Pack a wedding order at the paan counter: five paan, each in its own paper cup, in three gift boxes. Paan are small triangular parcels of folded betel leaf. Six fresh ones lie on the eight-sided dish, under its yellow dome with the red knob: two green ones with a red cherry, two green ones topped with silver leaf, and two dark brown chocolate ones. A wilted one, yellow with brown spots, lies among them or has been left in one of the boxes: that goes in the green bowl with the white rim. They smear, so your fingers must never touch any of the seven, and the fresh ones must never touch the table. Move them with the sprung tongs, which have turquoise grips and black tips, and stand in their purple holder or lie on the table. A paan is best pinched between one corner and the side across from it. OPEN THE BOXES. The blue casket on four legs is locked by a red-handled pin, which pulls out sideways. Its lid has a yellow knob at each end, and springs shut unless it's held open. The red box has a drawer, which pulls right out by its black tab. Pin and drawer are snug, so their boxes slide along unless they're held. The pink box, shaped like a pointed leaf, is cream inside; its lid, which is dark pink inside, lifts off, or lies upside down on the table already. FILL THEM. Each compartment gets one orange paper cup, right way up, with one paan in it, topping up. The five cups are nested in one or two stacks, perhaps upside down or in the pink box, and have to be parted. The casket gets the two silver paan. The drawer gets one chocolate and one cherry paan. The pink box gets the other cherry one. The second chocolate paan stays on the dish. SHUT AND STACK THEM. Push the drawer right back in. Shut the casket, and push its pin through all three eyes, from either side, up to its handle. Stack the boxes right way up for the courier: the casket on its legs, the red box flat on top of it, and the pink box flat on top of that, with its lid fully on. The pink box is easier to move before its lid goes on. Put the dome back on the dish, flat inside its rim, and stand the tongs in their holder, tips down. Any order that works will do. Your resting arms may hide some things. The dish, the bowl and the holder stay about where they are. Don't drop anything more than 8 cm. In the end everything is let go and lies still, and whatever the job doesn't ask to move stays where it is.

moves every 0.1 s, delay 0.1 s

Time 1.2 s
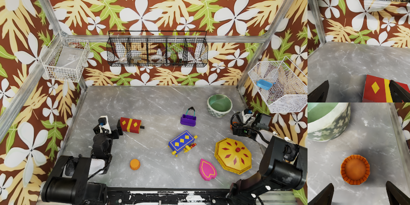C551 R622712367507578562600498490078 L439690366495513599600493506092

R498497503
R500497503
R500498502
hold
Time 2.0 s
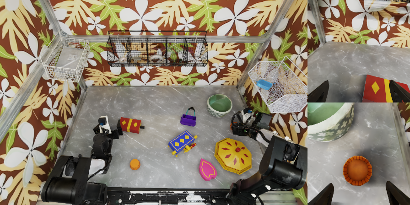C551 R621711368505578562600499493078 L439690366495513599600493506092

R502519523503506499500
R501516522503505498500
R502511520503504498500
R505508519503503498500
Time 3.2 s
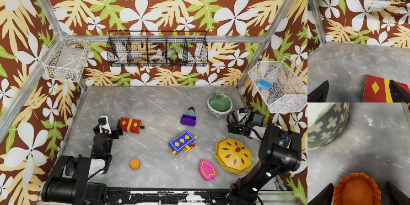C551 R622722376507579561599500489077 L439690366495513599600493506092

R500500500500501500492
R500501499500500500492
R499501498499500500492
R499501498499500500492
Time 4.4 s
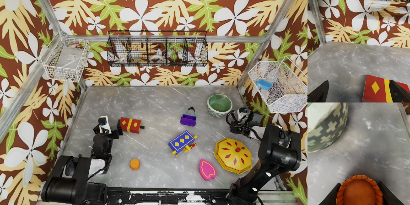C551 R622721377509578562599499488055 L439690366495513599600493506092

R499501498
R499501498
R499501498
R500501498
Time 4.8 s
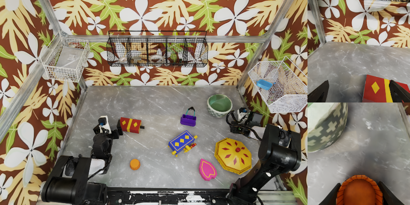C551 R622721377509578562599499488055 L439690366495513599600493506092

R500501498
R499501499
R499501499
R499497497
R499492496
R498489496498500501500
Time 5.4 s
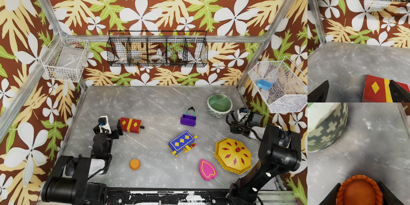C551 R622721376509578562599499488055 L439690366495513599600493506092

R499486497
R499480501500498500500
R500473505501497500500
R482475505503484500500
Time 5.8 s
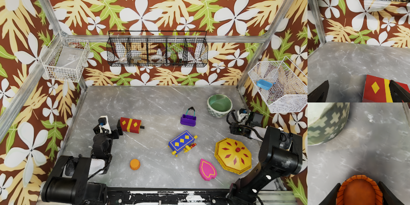C551 R621720373507581558599500488055 L439690366495513599600493506092

R464478504505471500500
R446484497504459501500
R433489491503451501500
R426493486503447501500
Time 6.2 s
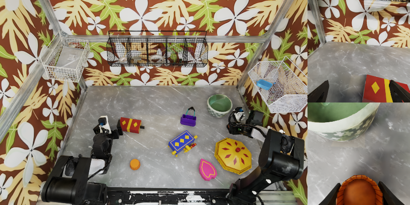C551 R611716372492580559599501511055 L439690366495513599600493506092

R425493483503446501500
R426492482504445502500
R428490483504445502500
R431488488505446502500
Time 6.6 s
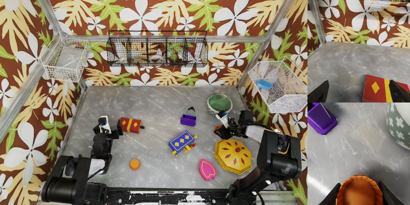C551 R589716366463580547581503559055 L439690366495513599600493506092

R432490489505447502500
R450503492504461502500
R468513496504474502500
R486517497502487503500
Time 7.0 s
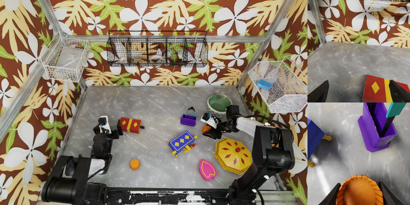C551 R570716364446579528545500589055 L439690366495513599600493506092

R494517499500493503500
R495510501501496503500
R495505501501497503500
R495501501501497503500
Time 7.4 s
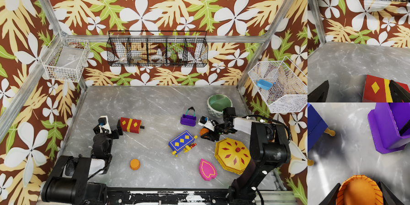C551 R569720363444580524540500592055 L439690366495513599600493506092

R496500502501497503500
R496500501500498503500
R496500501500498503500
R497500501500498503500
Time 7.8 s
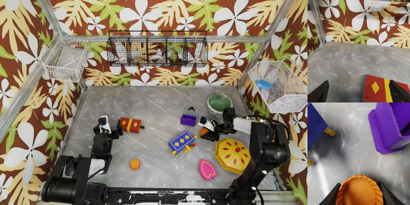C551 R569721363444579524539500592055 L439690366495513599600493506092

R498499502
R499498502
R499498502
R500498502
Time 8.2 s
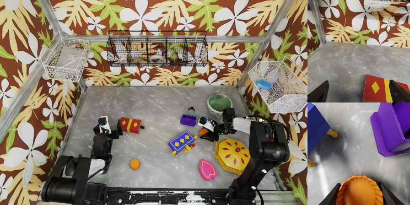C551 R568721363441578523537501593055 L439690366495513599600493506092

R500498501
hold
hold
hold
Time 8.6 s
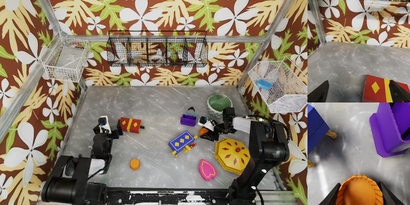C551 R568721363441578523537501593055 L439690366495513599600493506092

hold
hold
hold
R500499501501500500523
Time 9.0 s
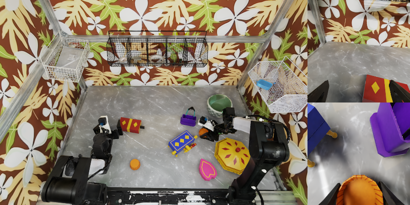C551 R568721363441578523537501593055 L439690366495513599600493506092

R501499501501500500523
R500500500500500500513
R500500499
R506490501501501500500
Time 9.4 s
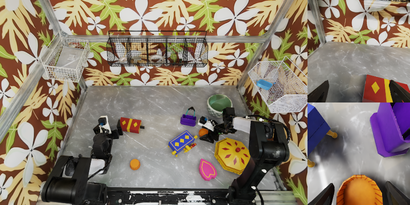C551 R568721363441578523537501593076 L439690366495513599600493506092

R513480503502502500500
R514476499501501500500
R513475494
R512474489499500500500
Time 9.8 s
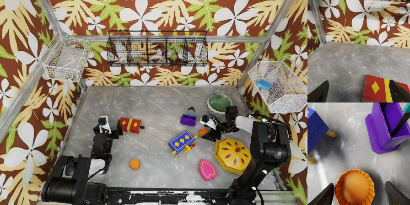C551 R571717364442578524539501592076 L439690366495513599600493506092

R513475487
R504474479496507498500
R493474470495513495500
R495470454493523494500
